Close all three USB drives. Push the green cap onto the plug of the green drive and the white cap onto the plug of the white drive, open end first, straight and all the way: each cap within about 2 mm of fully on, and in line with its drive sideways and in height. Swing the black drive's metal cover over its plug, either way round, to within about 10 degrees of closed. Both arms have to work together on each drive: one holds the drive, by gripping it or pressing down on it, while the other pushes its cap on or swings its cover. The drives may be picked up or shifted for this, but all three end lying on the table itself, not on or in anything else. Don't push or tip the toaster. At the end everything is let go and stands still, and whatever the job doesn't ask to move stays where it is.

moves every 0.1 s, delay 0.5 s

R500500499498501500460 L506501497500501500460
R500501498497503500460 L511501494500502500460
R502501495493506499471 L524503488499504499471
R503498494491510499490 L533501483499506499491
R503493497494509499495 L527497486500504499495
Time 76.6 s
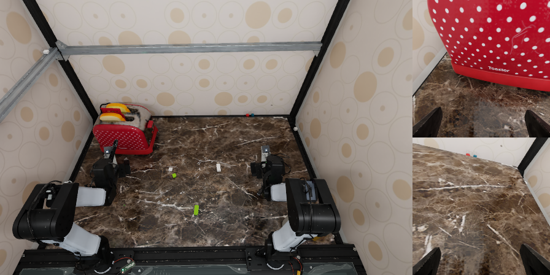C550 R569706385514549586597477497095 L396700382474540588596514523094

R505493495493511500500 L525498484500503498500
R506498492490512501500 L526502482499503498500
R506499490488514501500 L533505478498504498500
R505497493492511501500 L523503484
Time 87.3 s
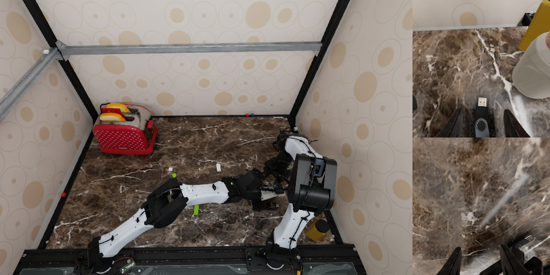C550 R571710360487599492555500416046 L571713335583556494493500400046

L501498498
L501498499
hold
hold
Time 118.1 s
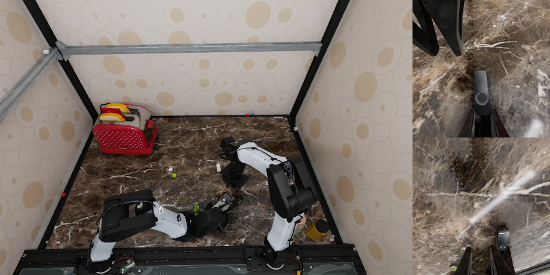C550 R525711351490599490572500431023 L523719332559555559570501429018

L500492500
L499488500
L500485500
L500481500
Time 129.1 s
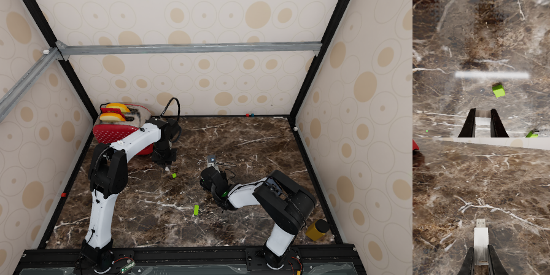C550 R502709369480556581597500524016 L456707373500599489600500506016

R466493467501483501500 L501501484501481500500
R466494467501483501500 L501502483501481500500
R466494468501483501500 L500502484501481500500
R465498468501483501500 L500504483501481500500
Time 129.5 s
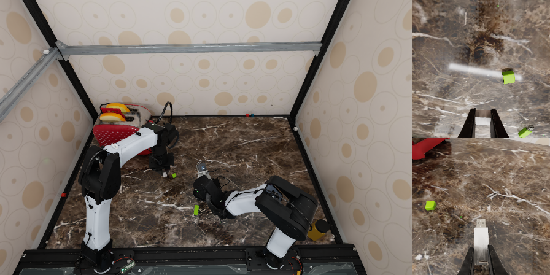C550 R492709360470557576593500537016 L454707366501599488598501521016

R464502469501484501500 L500506482501480500500
R465504472502485502500 L500507484501481500500
R465507476502486503500 L500512482501480500500
R467505480502487505500 L501514483501480500500
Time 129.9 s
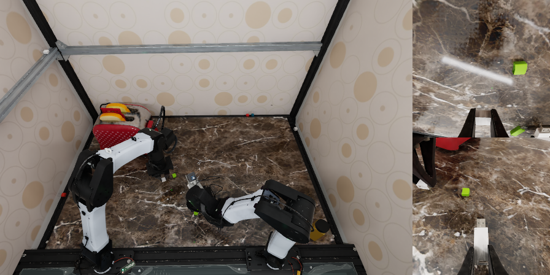C550 R481709347457558569585500553016 L453706359503599490591501541016

R471500486502490505500 L502513487501484500500
R476498492503493506500 L505514491501487500500
R480495496503494506500 L506514493502489500500
R483497498503495506500 L505515492501491500500
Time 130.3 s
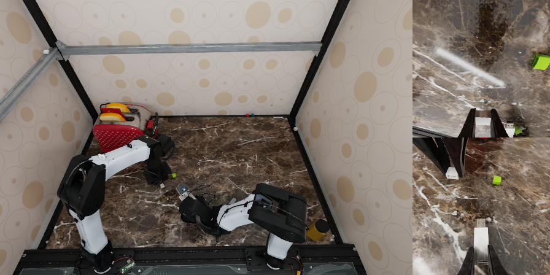C550 R475714338450560562577498564016 L453708353505599491584501555016

R485496498503496505500 L505513494501494500500
R487497498502496504500 L506511497501496500500
R490498498502496503500 L506510498
R491499498502497502500 L505509498
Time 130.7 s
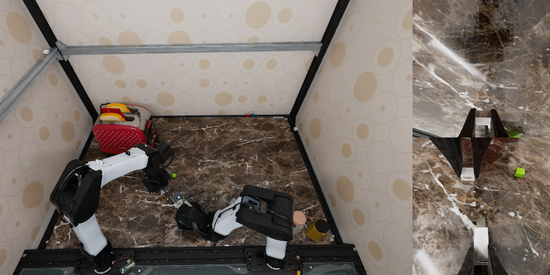C550 R470719333445561558572499569016 L453712347506600492573501568016

R492501497501497502500 L504509498
R494502497501497501500 L503511497
R495502497501497500500 L502510496
R496502497501497500500 L502510497
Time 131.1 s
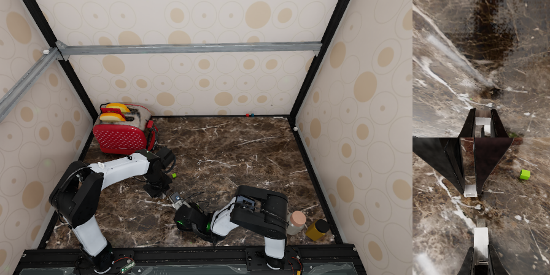C550 R468719333443558558571500570016 L454715345507600493570500571016

R496502496501497500500 L501508498
R496502496501497499500 L500507498
R497502496501497499500 L499507498
R497502496501497499500 L499507497498500502500
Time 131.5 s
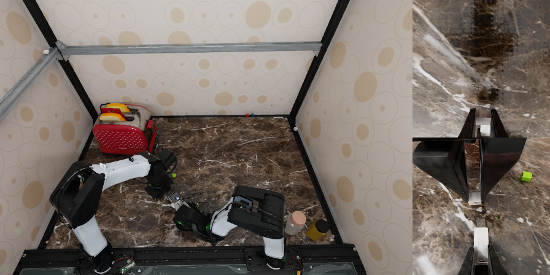C550 R467719333442557558571501570016 L455716344508600495570499572016

R497502497 L499507497498500502500
R498502497 L499507497498500502500
R499502498 L499507498
R500502498 L498506498
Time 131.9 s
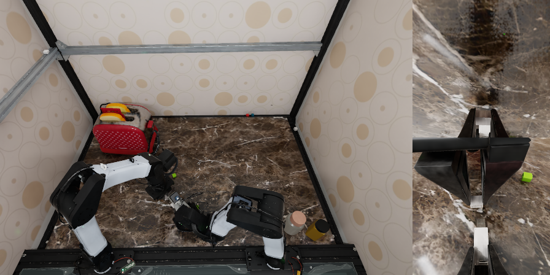C550 R467719333442556558571501570016 L456716344508600495569498572016

R500502498 L498504499
R500502499
R501502499
R501502499
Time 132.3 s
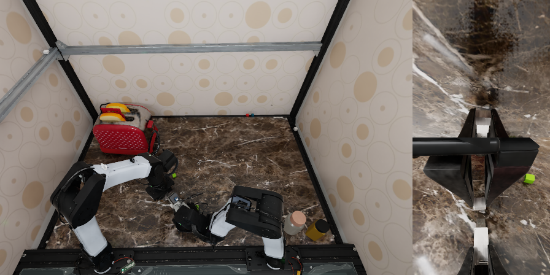C550 R466719333441556558570500571016 L456717344508600494569499572016

R501502499
R501502499
R501502499
R501502499
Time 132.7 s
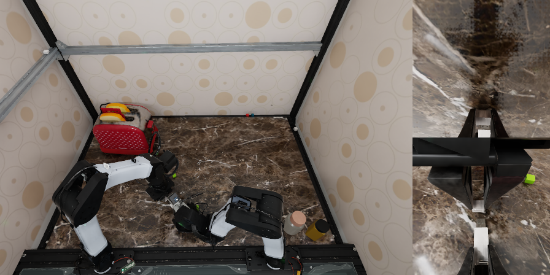C550 R466719333441556558570500571016 L456718343507600493569500572016

R501502499
L501500501
R500502499 L501501500
L503501500
L504502500
R500502500 L505502499
R500502500 L505502498
R500502500 L505502498
R500502500 L504501498
L503501498
R501502500 L501501498
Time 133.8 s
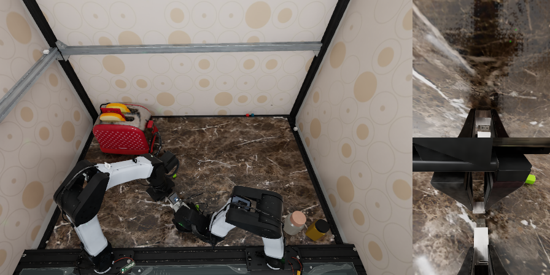C550 R466719333441556558570500571016 L456719343506600493569501572016

R501502500 L501501498
R501502500 L500501498
R501502500 L500501498
R501502500
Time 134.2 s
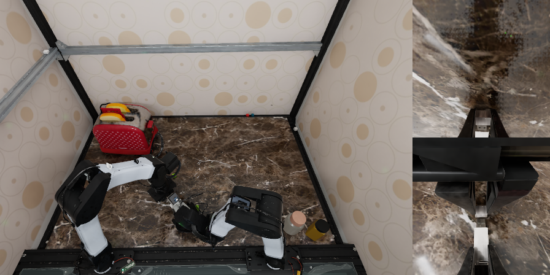C550 R466719333440555558570500572016 L458719343507600494569500572016

R501502500
R502502499
R502502500
R502502500
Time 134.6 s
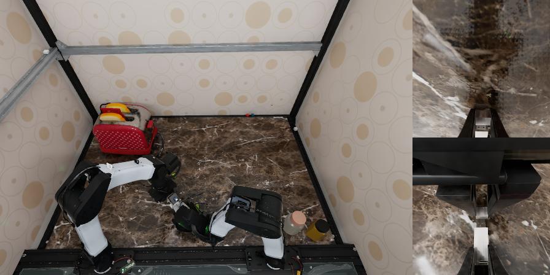C550 R465719333440555558570500572017 L458720343506600494569500572016

R502502500
R502502500
R502501500
R502502500
R502501500
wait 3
L499500499
hold
hold
L499500499
L499501499
L499501499
hold
L499501499
L499501499
L499500499
hold
